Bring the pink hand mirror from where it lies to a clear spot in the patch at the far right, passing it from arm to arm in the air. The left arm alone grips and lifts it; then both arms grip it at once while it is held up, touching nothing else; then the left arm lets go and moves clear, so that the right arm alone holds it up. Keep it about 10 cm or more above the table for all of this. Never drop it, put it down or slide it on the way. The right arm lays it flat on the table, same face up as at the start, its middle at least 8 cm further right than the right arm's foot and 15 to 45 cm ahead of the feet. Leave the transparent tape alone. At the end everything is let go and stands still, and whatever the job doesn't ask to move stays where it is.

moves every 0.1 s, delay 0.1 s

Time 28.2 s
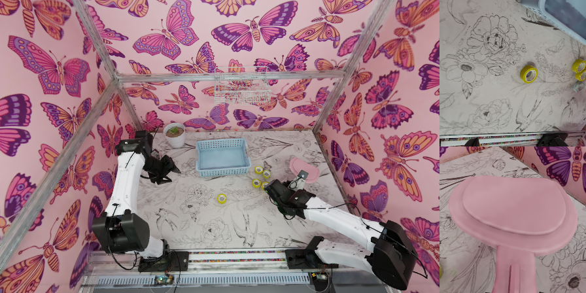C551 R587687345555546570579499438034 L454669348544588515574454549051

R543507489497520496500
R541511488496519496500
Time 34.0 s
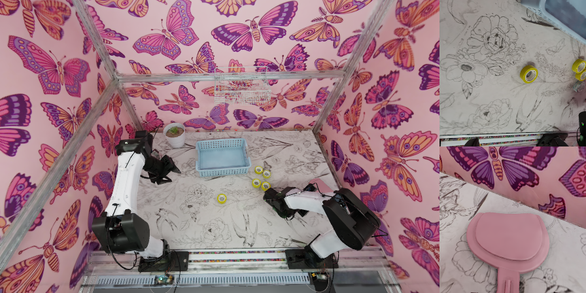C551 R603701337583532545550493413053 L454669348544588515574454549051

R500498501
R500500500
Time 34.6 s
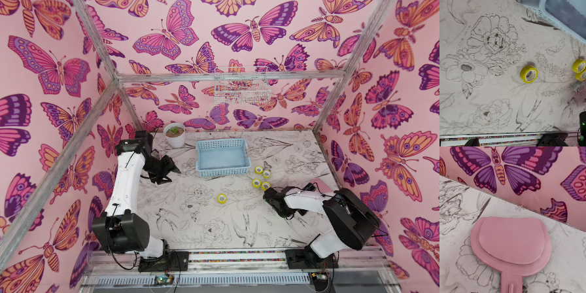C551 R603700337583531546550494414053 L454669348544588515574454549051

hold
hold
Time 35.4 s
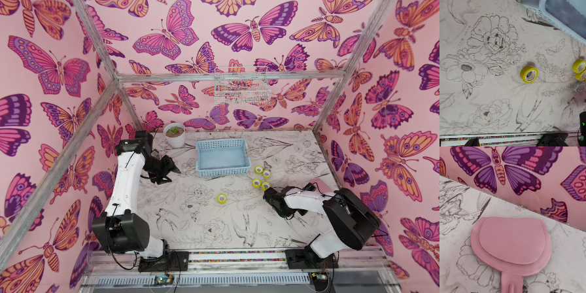C551 R603700337583531546550494414053 L454669348544588515574454549051

done
